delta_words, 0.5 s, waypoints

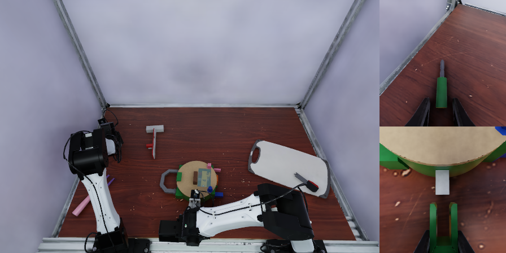R 1 828 255, 3 87 49, 100 2 -9, 27. L -422 849 664, -39 60 69, 87 0 49, 31. Camera 862, -1 75 66, 100 2 0

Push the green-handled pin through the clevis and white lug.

R right 0 tipaway 0 close 27 L left 1 up 1 away 2 cw 1 open 1
